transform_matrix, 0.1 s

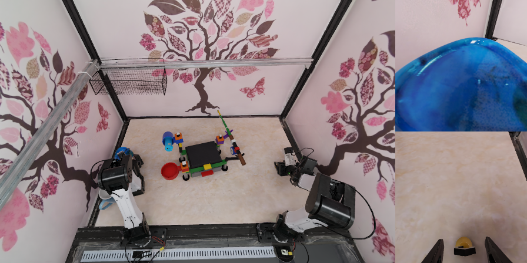R 329 -409 52, 78 7 -63, 9 -100 1, 53. L 377 464 47, 76 60 -26, 62 -79 1, 93. Camera -125 60 888, 64 -1 -77, -3 -100 -1
right matrix: 0.622 0.090 0.778 0.329 0.062 -0.996 0.066 -0.409 0.780 0.007 -0.625 0.052; gripper: 0.053
left matrix: 0.198 0.619 0.760 0.377 0.170 -0.785 0.595 0.464 0.965 0.011 -0.261 0.047; gripper: 0.093

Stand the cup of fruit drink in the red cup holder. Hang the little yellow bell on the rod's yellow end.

right matrix: 0.622 0.091 0.778 0.329 0.060 -0.996 0.068 -0.409 0.781 0.005 -0.625 0.052; gripper: 0.054
left matrix: 0.213 0.606 0.767 0.376 0.159 -0.795 0.585 0.464 0.964 -0.002 -0.266 0.041
